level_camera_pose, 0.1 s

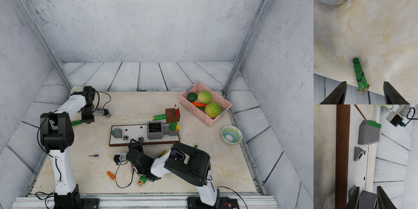R -133 808 416, -37 33 87, -9 -94 32, 26. L -424 818 586, -30 94 15, 20 22 -95, 58. Camera 881, 0 76 65, 100 0 0
R467702354463533587491406532026 L394704397470594515520522405058

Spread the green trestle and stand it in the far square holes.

L392703400469593519521526406058
